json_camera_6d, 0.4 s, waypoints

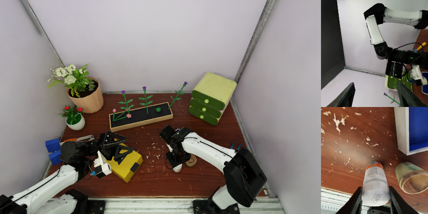R 86 276 809, 3 64 76, 91 -34 25, 40. L -128 144 610, 98 -13 -17, 21 70 68, 68. Camera 877, -2 -64 -77
{"right": {"position": [0.086, 0.276, 0.809], "rotation": [-0.419, -0.686, 0.595, 0.908, -0.340, 0.247], "gripper": 0.040}, "left": {"position": [-0.128, 0.144, 0.610], "rotation": [-0.036, 0.699, -0.714, 0.209, 0.704, 0.679], "gripper": 0.068}}

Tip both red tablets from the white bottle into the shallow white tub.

{"right": {"position": [0.078, 0.246, 0.773], "rotation": [-0.413, -0.726, 0.551, 0.908, -0.280, 0.311], "gripper": 0.029}, "left": {"position": [-0.128, 0.144, 0.610], "rotation": [-0.035, 0.699, -0.714, 0.211, 0.704, 0.678], "gripper": 0.068}}
